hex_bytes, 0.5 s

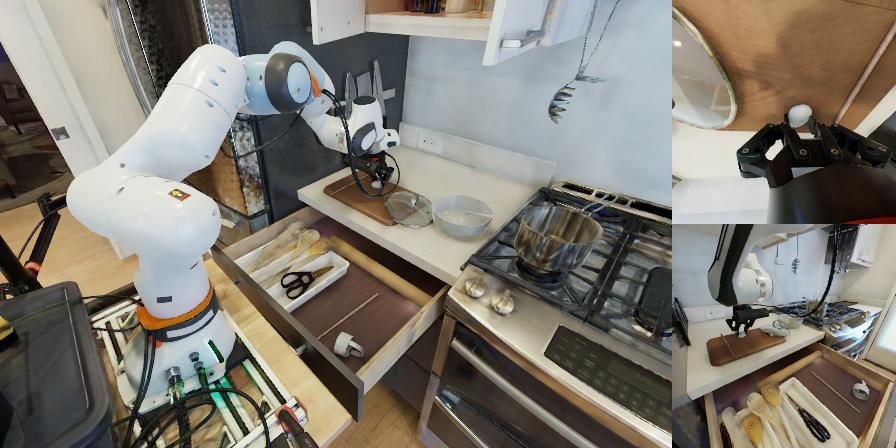R 145 593 1086, 20 95 26, -74 -3 67, 38. Camera 627, -2 58 81, 100 3 0

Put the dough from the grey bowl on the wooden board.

8067FC803817803810FFF
